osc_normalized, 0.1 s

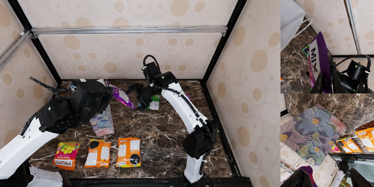R 334 -24 274, 10 67 -74, -67 -51 -55, 82. L 278 61 419, 87 -25 -43, 29 -46 84, 15. Camera -129 -57 884, 64 -1 -77, -1 -100 0

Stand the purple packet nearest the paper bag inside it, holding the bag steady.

[-0.003, 0.001, -0.006, -0.010, 0.000, -0.001, -0.73, 0.000, -0.003, 0.002, -0.006, -0.004, 0.002, 0.82]
